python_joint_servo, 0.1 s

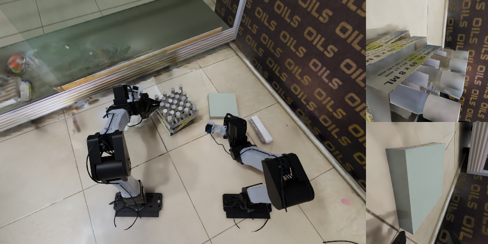R joints 15 81 22 30 13 -83, 365 -169 85, 88 1 -47, 47 1 88, 43. L joints 10 94 59 -15 58 -44, 398 152 160, 47 -78 -41, 21 -35 91, 0. Camera -112 46 927, 48 0 -88, 1 -100 1
right.servo_j([0.266, 1.415, 0.392, 0.521, 0.225, -1.457])
right.gripper.move(0.043)
left.servo_j([0.172, 1.647, 1.028, -0.261, 1.012, -0.770])
left.gripper.move(0.000)

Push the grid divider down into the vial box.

right.servo_j([0.280, 1.350, 0.433, 0.415, 0.250, -1.454])
right.gripper.move(0.044)
left.servo_j([0.171, 1.678, 0.995, -0.224, 0.989, -0.779])
